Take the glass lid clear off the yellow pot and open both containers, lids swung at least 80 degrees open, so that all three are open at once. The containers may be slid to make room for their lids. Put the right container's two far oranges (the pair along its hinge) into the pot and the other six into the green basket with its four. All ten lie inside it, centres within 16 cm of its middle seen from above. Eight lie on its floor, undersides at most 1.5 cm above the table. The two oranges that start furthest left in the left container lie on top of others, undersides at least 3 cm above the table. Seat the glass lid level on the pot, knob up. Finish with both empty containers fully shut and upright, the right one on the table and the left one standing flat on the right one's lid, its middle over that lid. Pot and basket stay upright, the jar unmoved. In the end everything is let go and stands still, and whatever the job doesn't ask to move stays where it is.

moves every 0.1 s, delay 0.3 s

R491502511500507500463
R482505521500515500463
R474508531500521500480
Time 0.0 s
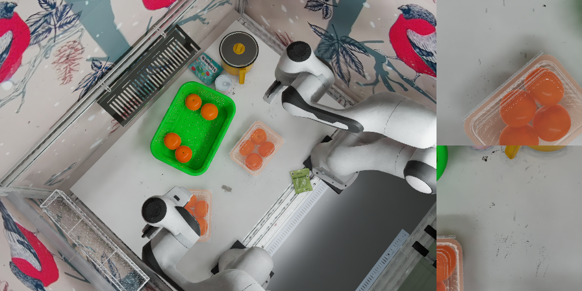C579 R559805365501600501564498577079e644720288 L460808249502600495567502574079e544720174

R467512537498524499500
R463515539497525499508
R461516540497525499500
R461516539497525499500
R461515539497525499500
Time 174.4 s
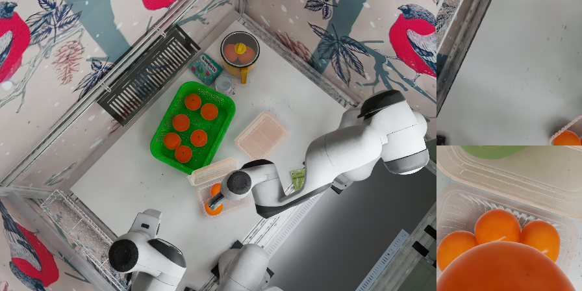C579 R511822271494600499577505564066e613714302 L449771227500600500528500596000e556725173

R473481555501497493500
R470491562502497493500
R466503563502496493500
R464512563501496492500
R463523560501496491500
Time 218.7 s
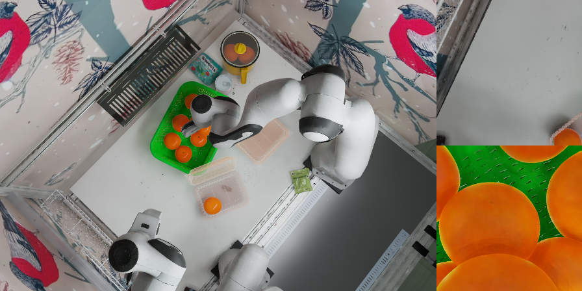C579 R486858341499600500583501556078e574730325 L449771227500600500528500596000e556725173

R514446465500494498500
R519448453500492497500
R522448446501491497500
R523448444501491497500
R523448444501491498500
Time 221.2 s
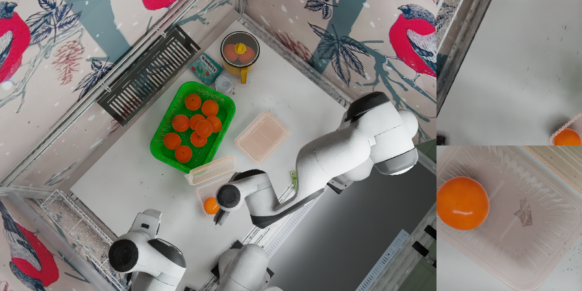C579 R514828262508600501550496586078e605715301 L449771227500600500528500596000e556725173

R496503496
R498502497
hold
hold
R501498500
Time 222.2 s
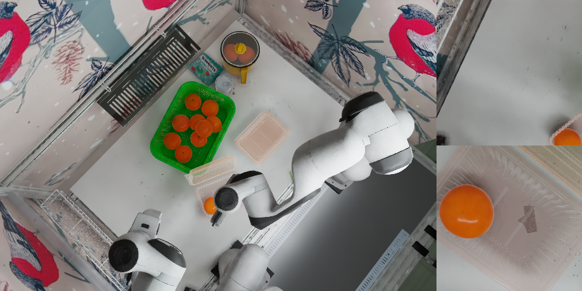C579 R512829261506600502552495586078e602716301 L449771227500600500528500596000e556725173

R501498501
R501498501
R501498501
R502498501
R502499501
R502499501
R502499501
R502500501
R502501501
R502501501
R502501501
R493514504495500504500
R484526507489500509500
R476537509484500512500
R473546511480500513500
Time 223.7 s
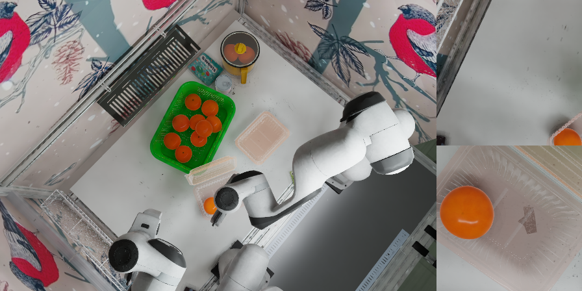C579 R512829261506600502552496585078e602716301 L449771227500600500528500596000e556725173

R472549509480499512500
R471550507480499512500
R475548502486500508500
R478545496491500504500
R482541490494500501500
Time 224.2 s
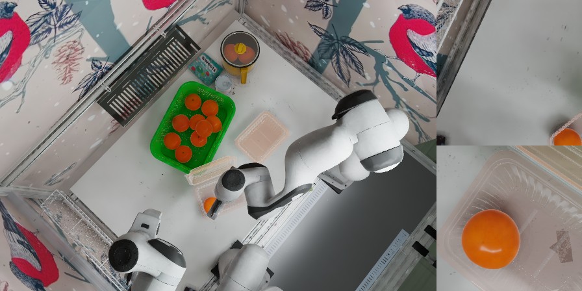C579 R505839264489598483551520584078e596718303 L449771227500600500528500596000e556725173

R483538486495499501500
R483536485497499501500
R483536486
R484534489
R484531490
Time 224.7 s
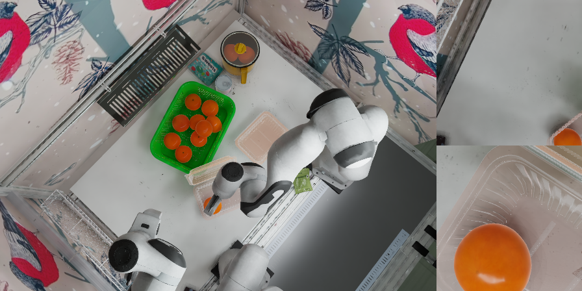C579 R501853264484596476550529581078e582724306 L449771227500600500528500596000e556725173

R485529491
R485527492
R485526492
R486526492
R486526492
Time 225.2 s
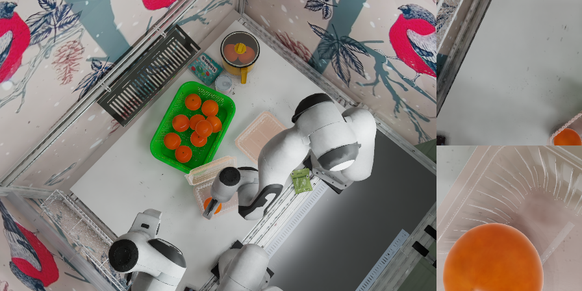C579 R499863261485596475548529582078e572730304 L449771227500600500528500596000e556725173

R486527492
R487522494
R488517495
R489513497
R490510497
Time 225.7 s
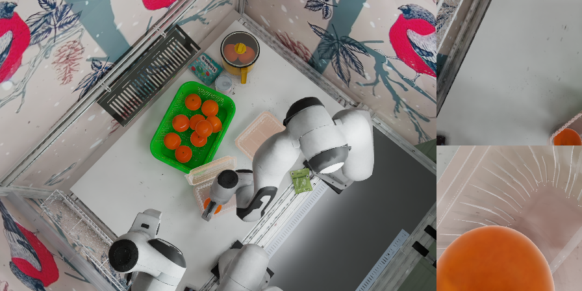C579 R498868259485596475548529583078e568733303 L449771227500600500528500596000e556725173

R491508498
R491508498
R492508498
R494508498
R496505499
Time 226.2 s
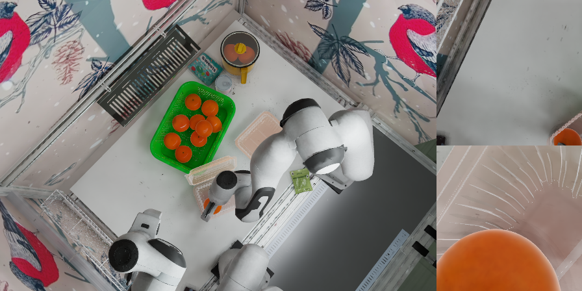C579 R497870259484595475549530582078e566735303 L449771227500600500528500596000e556725173

R499502499
hold
R501497500
R501496500
R501497501
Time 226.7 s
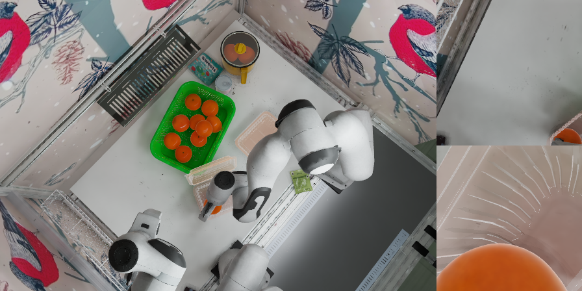C579 R495873258484595474549531581078e563738303 L449771227500600500528500596000e556725173

R502497501
R502497501
R502497501
R502497501
R502497501
R502497501
R502498501
R503499501
R503500501
R503500501
R502500501
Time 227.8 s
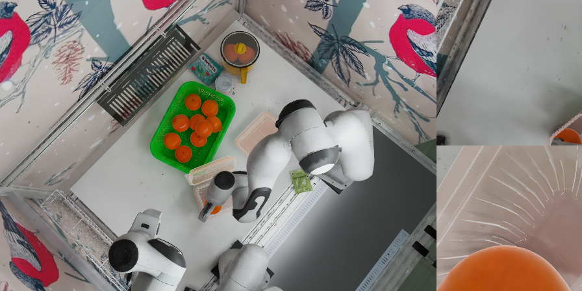C579 R495872258483595474549531581078e564737303 L449771227500600500528500596000e556725173

hold
hold
R500500500499500500495
R500500500499500500495
R500500500499500500495
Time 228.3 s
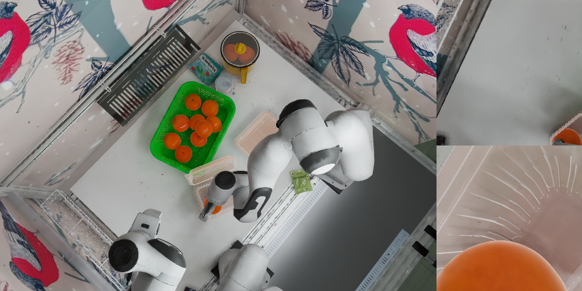C579 R496872258484595474549531582078e564737303 L449771227500600500528500596000e556725173

R500500500499500500495
R500500500499500500495
R500500500499500500495
R499500500500500500495
R499501499500500500495
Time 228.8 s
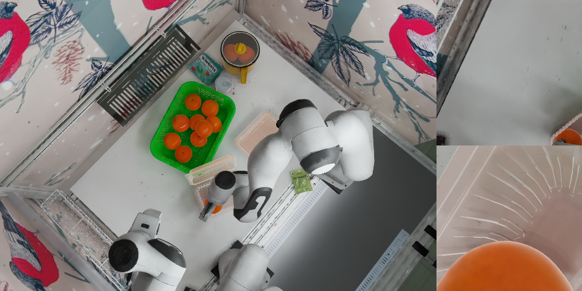C579 R496872258484595474549531581067e564737303 L449771227500600500528500596000e556725173

R499501499500499500495
R499501499500499500507
hold
hold
hold
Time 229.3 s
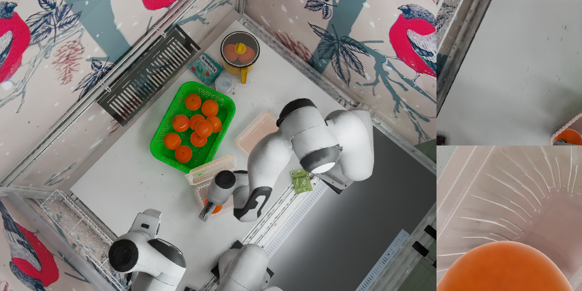C579 R496872258484595474550531581065e564737304 L449771227500600500528500596000e556725173

R500489500
R500478501
R501467503
R502458505
R504450510
R506445513502501499500
R506436518503502499500
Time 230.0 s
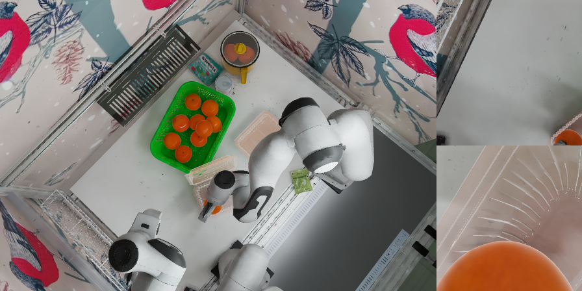C579 R495867258484595473549531581065e567734304 L449771227500600500528500596000e556725173

R506429521505502499500
R506423523505503500500
R506421524505503500500
R506421525506503500500
R505423525505504499500
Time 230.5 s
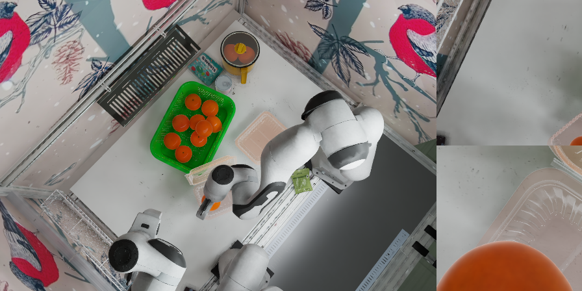C579 R494847262485596476547529583065e582724305 L449771227500600500528500596000e556725173

R503428529505504499500
R499433532505504499500
R496445540505503500500
R493455547506503500500
R491470557506502500500
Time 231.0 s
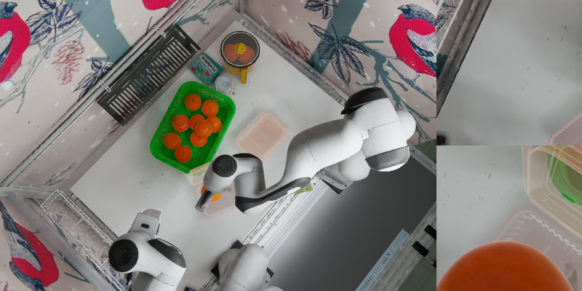C579 R494817272485597483548523585065e604715304 L449771227500600500528500596000e556725173

R490480565506501499500
R489491571505500499500
R488497574505500499500
R488504573505499499500
R487510571505499499500
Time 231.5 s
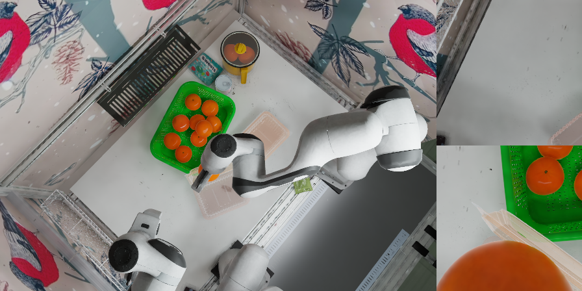C579 R492805289484598489551518584065e612714304 L449771227500600500528500596000e556725173

R485521567505499498500
R483529564505499499500
R480539562505500499500
R479546561505500500500
R479550560505499500500
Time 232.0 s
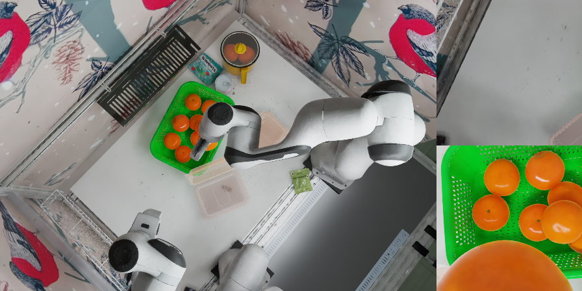C579 R490807317485599496551511585065e609714308 L449771227500600500528500596000e556725173

R480551560505499500500
R480551561505499500500
R480550562505500501500
R479549559505500501500
R480549555505499501500
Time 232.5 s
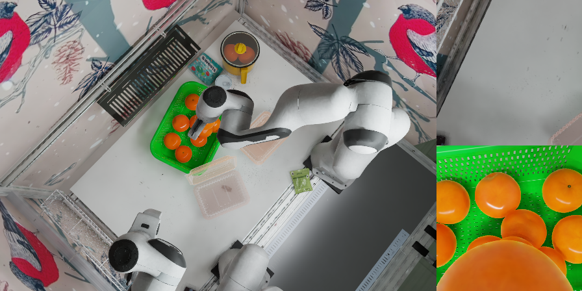C579 R487824339486599503552505585065e596718316 L449771227500600500528500596000e556725173

R480547541503499500500
R480546528
R482539516
R485532510
R488526507
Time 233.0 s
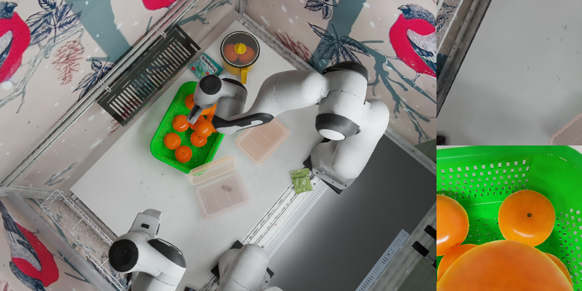C579 R484841358486599508553501585065e583724325 L449771227500600500528500596000e556725173

R490522507
R491521506
R492521506
R492522506
R492523505
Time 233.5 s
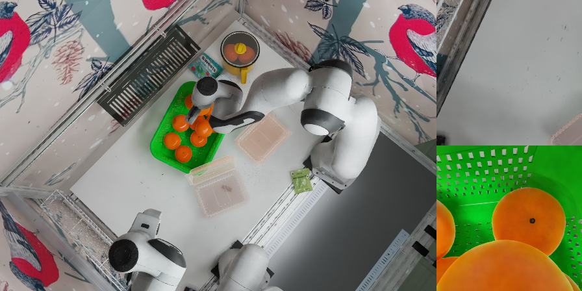C579 R481852360487599507552501586065e576730330 L449771227500600500528500596000e556725173

R491518505
R491512505
R491507504
R493505504
R493505504
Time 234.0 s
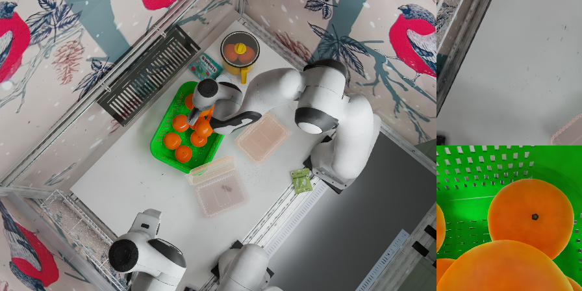C579 R481858360486599507551501586065e572733331 L449771227500600500528500596000e556725173

R494505505
R494505504
R495505503
R497504502
R500503501
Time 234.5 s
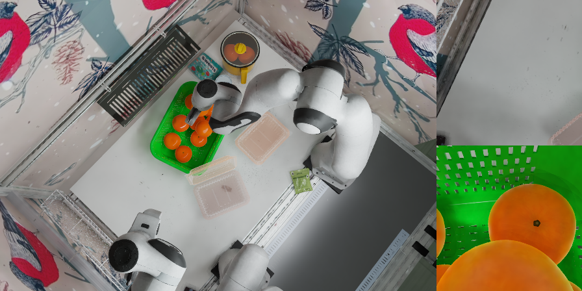C579 R480858361486599508551500586065e571734331 L449771227500600500528500596000e556725173

R501502500
R503501500
R503501499
R503501499
R503501499
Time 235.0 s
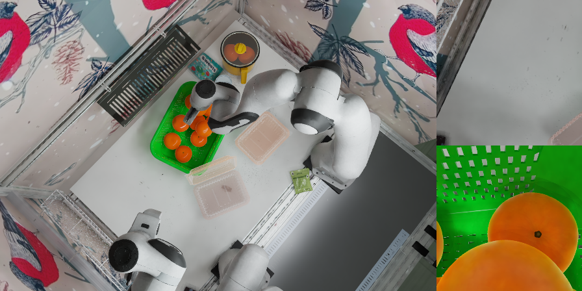C579 R479859362485599509552500586065e570735331 L449771227500600500528500596000e556725173

R503501499
R503501499
R503501499
R503501499
R503501499500500500514 L500500500500500500540
R503501499500500500514 L500500500500500500540
R502500499500500500509 L500500500500500500540
R499497501 L500500500500500500534
R497495501 L500500500500500500519
R497495502 L500500500500500500509
R497495501
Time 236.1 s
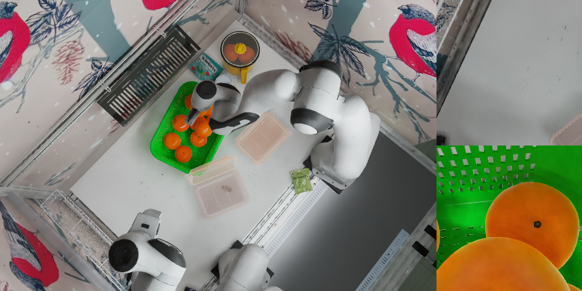C579 R480861361486599508552500586078e570735331 L449771227500600500528500596050e556725173

R497495501
R498495501
R498496501
R498496500
R500482499
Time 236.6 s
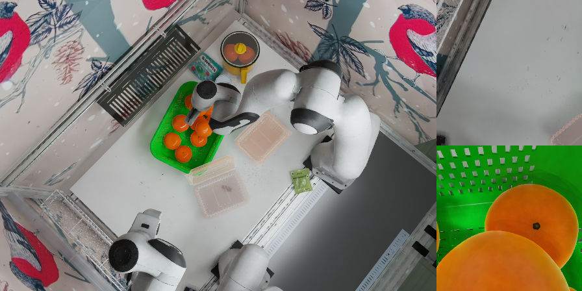C579 R480861361486599509552500586078e570735331 L449771227500600500528500596064e556725173

R502469498
R504458493
R508453487499502498500
R512457469495508496500
R515464452492515493500
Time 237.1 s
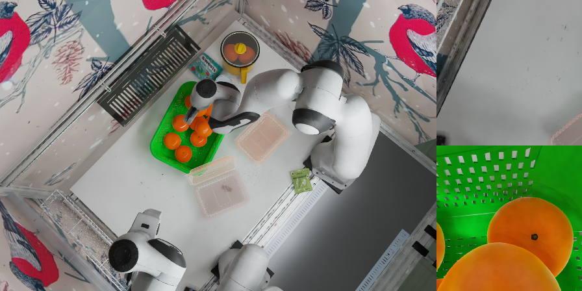C579 R478856362484598510552500586078e572733330 L449771227500600500528500596064e556725173

R516472437489519492500
R516476429488521491500
R515483426487522491500
R516488427487523491500
R516497428487523491500
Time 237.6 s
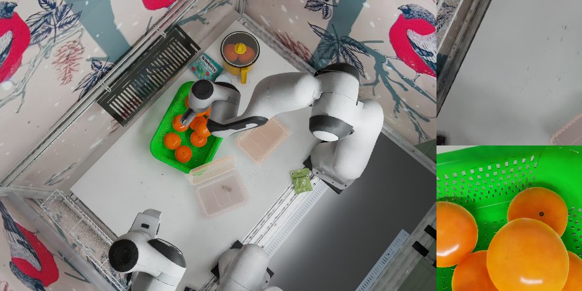C579 R480841352490599507563501577078e580726324 L449771227500600500528500596064e556725173

R516505428487523491500
R516509429487523490500
R516511430488523490500
R515509441490517492500
R514507451492512495500
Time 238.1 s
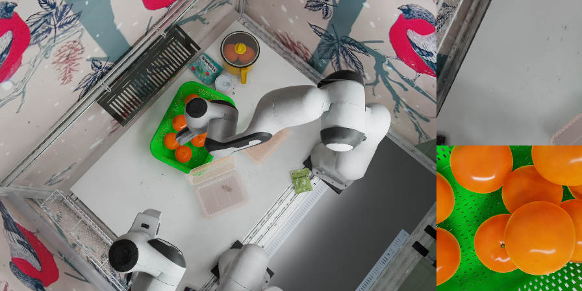C579 R483837326500600495583502556078e583723317 L449771227500600500528500596064e556725173

R513503463494507496500
R513499471496504498500
R513495474497502498500
R514491474497501499500
R515489473497501499500
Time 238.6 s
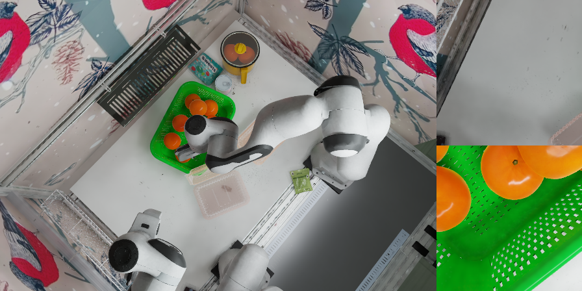C579 R487840307506599487592500540078e583723314 L449771227500600500528500596064e556725173

R517488472497501499500
R518490472
R518491472498501499500
R518493472
R518494472499501499500
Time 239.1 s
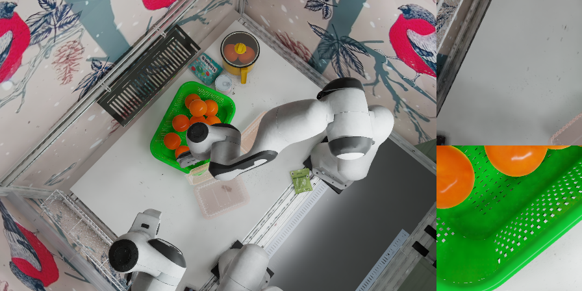C579 R489837301505599487592500539078e586721312 L449771227500600500528500596064e556725173

R517496472500501500500
R517497472
R517499473
R516500474501500501500
R516502473
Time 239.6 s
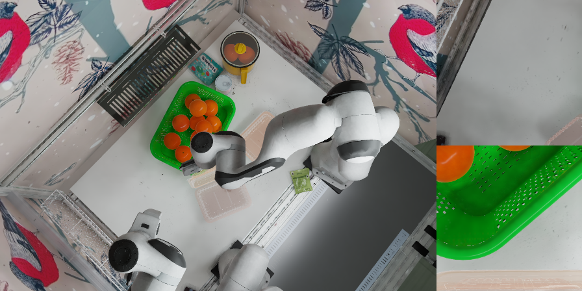C579 R493835293505599488592500539078e589720309 L449771227500600500528500596064e556725173

R517504471502500501500
R519508466
R521512463502500501500
R522516461
R521519462502500501500
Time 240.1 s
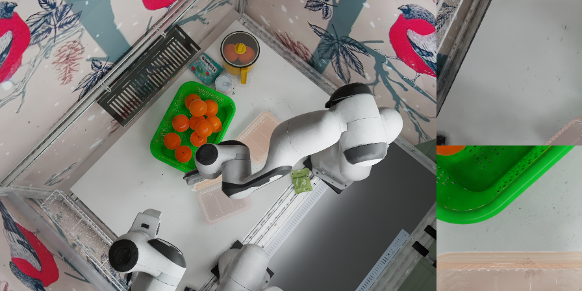C579 R497835283505599490592500538078e592719307 L449771227500600500528500596064e556725173

R520523465502499501500
R518527467502499501500
R515528471
R512528474501500500500
R512521483500495500500
